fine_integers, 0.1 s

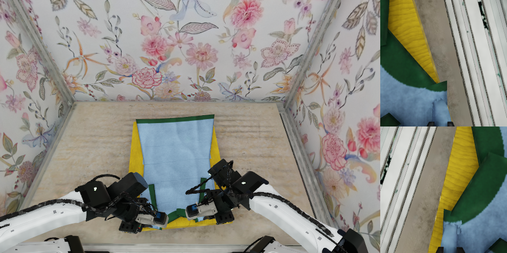R 121 -118 112, -8 47 -88, 95 31 8, 10. L 96 65 108, -7 -48 -88, -98 22 -5, 10. Camera -133 -64 877, 64 0 -77, 0 -100 0
12144,-11805,11204,-15958,-22366,-4949,982,9617,6510,10779,17006,-21457,4862,986

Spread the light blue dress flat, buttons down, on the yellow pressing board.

10565,-12538,10057,-15977,-22107,-3833,658,8843,7090,10176,17026,-21462,4228,770
